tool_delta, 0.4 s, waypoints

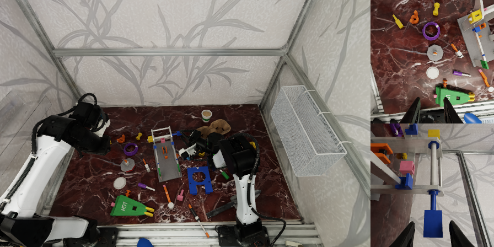R -16 772 556, -85 0 52, -1 -100 0, 47. L -314 624 381, 4 95 31, 99 0 -14, 31. Camera 892, 0 78 63, 100 0 0

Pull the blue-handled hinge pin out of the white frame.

R500500501500500500496 L500500500500500500499
